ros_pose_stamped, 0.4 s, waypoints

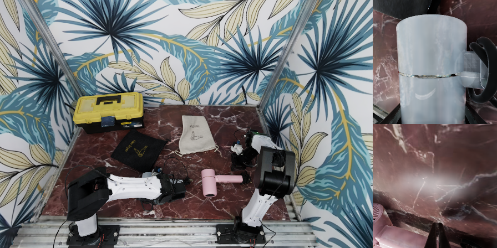R 282 -316 26, -10 33 -94, 1 -94 -33, 0. L 159 103 38, 33 44 -83, -5 -87 -48, 65. Camera -111 -58 886, 62 -2 -78, -1 -100 2
right_pose: {position: {x: 0.2816, y: -0.3160, z: 0.0262}, orientation: {x: -0.985, y: -0.012, z: 0.046, w: 0.166}}
right_gripper: {position: 0.0000}
left_pose: {position: {x: 0.1590, y: 0.1031, z: 0.0385}, orientation: {x: -0.955, y: 0.064, z: -0.159, w: 0.242}}
left_gripper: {position: 0.0646}

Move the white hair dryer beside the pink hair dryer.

right_pose: {position: {x: 0.2808, y: -0.3161, z: 0.0257}, orientation: {x: -0.985, y: -0.011, z: 0.048, w: 0.165}}
left_pose: {position: {x: 0.1639, y: 0.1110, z: 0.0379}, orientation: {x: -0.948, y: 0.059, z: -0.181, w: 0.256}}
left_gripper: {position: 0.0308}
